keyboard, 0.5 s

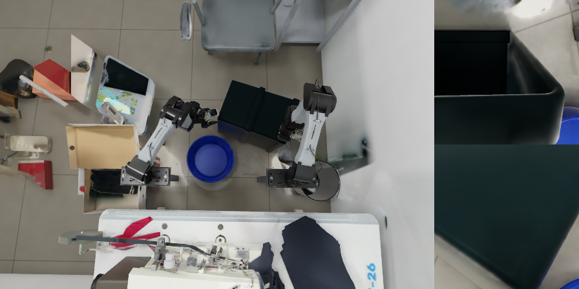R -11 1314 375, 81 55 20, 23 1 -97, 56. L 373 1264 257, 7 100 -6, -34 -3 -94, 0. Camera 1705, 0 99 16, 100 0 0

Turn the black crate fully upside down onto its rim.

R> d11 f6 w3 x1 L> d1 f7
